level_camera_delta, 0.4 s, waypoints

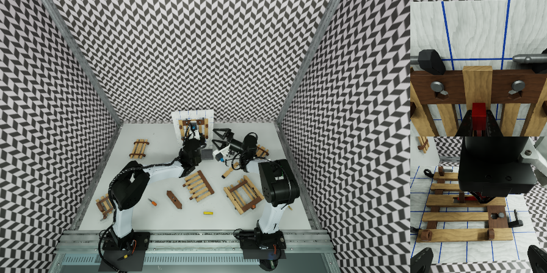R 41 658 541, -87 -8 48, 4 -99 -9, 92. L -65 643 580, -8 1 100, 100 2 8, 11. Camera 887, -1 77 63, 100 1 0

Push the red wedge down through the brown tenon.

R500500500500500500500 L499517502497501502489
